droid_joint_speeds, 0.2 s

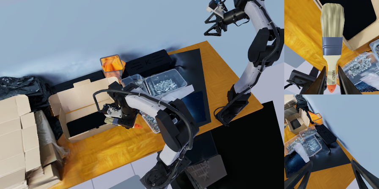R joints -40 90 91 -74 -49 -66, 326 -338 281, 63 46 -62, 57 -82 -3, 91. L joints 0 86 59 -61 -1 -32, 254 237 95, 4 3 -100, 54 -84 0, 26. Camera -134 499 999, 43 -38 -82, -67 -75 0

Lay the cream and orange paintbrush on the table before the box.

[0.00, 0.00, 0.00, 0.00, 0.00, 0.00, 0.00, 0.44, -0.05, -0.08, 0.08, -0.03, -0.02, 1.00]
